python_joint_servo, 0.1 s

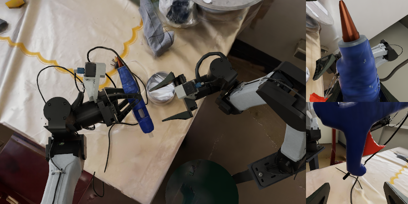R joints 24 110 35 73 -66 -12, 281 -17 152, 1 100 -1, 98 -1 18, 87. L joints -19 88 47 40 71 -54, 293 45 271, 0 -100 -1, -56 -1 83, 50. Camera 42 103 1055, 27 -11 -96, -39 -92 0
right.servo_j([0.419, 1.924, 0.615, 1.282, -1.144, -0.206])
right.gripper.move(0.087)
left.servo_j([-0.324, 1.533, 0.815, 0.690, 1.245, -0.948])
left.gripper.move(0.050)

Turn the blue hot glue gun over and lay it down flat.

right.servo_j([0.487, 1.964, 0.627, 1.351, -1.063, -0.125])
right.gripper.move(0.086)
left.gripper.move(0.008)
